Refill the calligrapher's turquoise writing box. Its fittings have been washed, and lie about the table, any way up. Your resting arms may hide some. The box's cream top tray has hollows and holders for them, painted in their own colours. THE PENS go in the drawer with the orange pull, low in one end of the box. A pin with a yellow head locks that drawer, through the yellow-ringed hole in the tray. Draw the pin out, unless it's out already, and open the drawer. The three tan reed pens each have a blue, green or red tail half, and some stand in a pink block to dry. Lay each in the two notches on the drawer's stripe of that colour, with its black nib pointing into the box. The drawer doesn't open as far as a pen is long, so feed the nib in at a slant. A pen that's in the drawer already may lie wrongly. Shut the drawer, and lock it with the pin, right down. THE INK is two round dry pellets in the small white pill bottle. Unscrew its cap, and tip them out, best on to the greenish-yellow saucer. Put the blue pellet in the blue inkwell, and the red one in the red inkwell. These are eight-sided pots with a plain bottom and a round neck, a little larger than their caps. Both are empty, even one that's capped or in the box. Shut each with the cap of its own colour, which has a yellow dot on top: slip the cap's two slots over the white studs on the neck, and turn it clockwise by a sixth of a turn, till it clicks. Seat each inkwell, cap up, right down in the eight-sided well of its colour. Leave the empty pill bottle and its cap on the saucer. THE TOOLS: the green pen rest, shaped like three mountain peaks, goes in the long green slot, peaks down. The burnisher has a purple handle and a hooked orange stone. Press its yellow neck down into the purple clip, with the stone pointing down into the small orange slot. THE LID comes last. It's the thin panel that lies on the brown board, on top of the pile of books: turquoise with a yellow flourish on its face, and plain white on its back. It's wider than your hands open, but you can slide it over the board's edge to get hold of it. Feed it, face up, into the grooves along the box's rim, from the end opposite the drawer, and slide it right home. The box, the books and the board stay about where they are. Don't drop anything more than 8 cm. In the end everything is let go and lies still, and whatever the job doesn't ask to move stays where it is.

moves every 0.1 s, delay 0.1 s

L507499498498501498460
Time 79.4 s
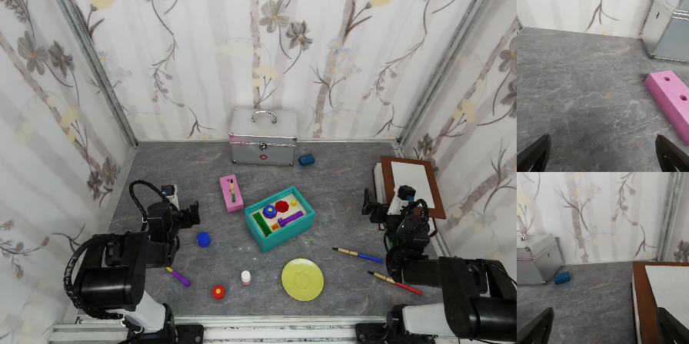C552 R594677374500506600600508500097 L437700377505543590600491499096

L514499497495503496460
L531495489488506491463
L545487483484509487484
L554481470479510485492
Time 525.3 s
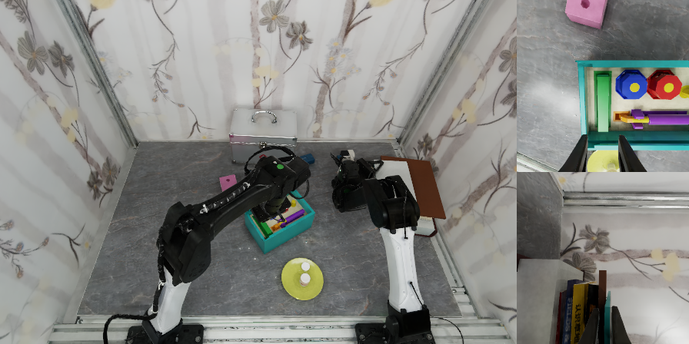C552 R611695416588499548498400501013 L505684356488597520587500550029

R499497500501500500488
R499497500501500500488
R499497500
R499497500
R499497500
R499497500
R499497500
R499497500
R499497500
R499497500
R499497500
R499497500
R499497500
R500498500
R500498500
R501498500
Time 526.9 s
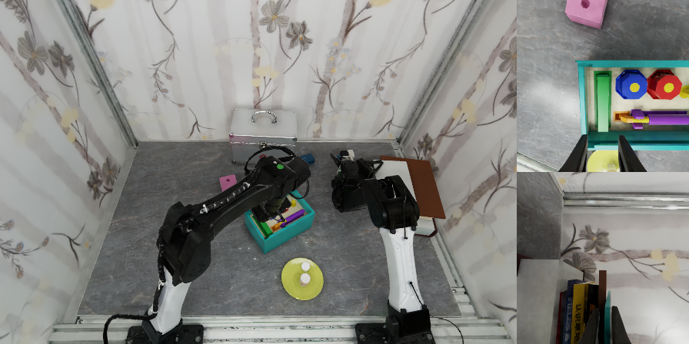C552 R610695416587499549498400501013 L505684356488597520587500550029

R501498500
R502498500
R502498500
R502498500501500500520
R502498500501500500520
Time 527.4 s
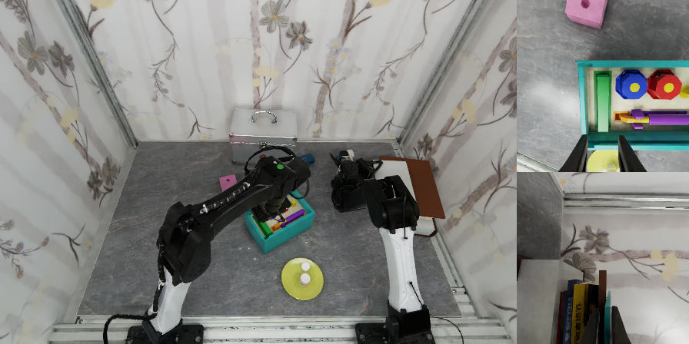C552 R610695416587499549498400501014 L505684356488597520587500550029

R502498500501501500517
R502502499
R502504499497500500500
R502505498497500500500
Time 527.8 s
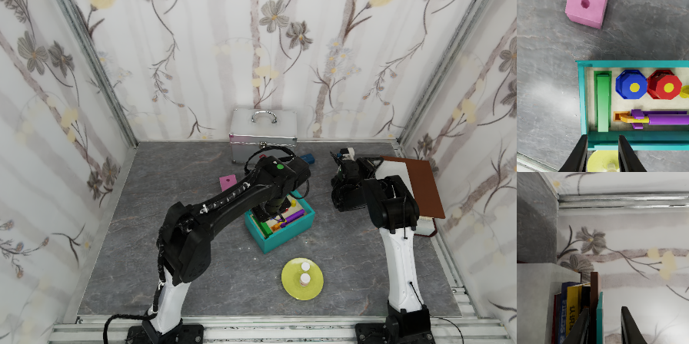C552 R610694416587498549499400498031 L505684356488597520587500550029

R499504497497500500500
R496504495497500500500
R496503495
R494503494
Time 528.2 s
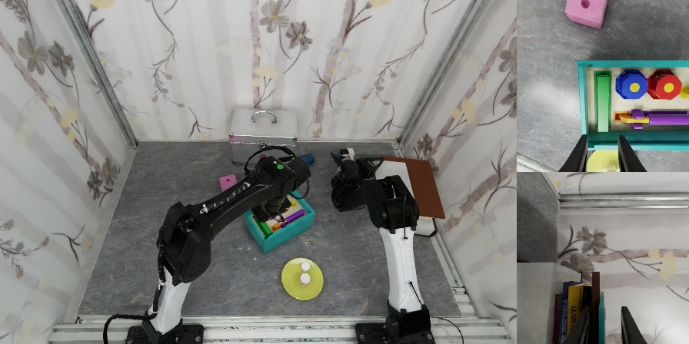C552 R610694416587498549498400499031 L505684356488597520587500550029

R492501494
R492500493
R492498493
R494497495
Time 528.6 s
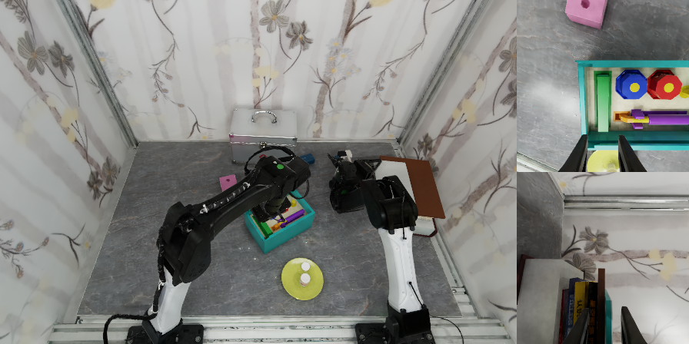C552 R608696415587499549498400501031 L505684356488597520587500550029

R497496496
R499495496
R499495496
R499495497
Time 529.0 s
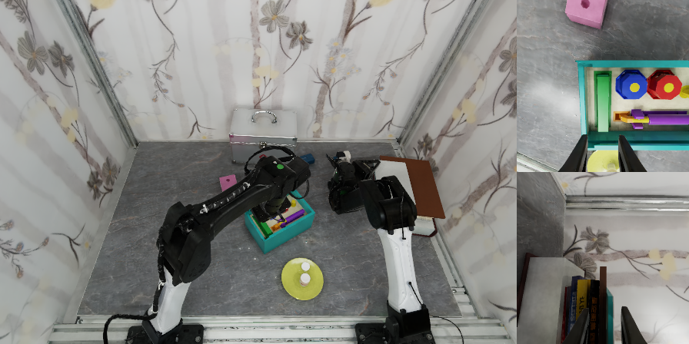C552 R607695414587499549498400501031 L505684356488597520587500550029

R499496498
R499498499
hold
R499502499
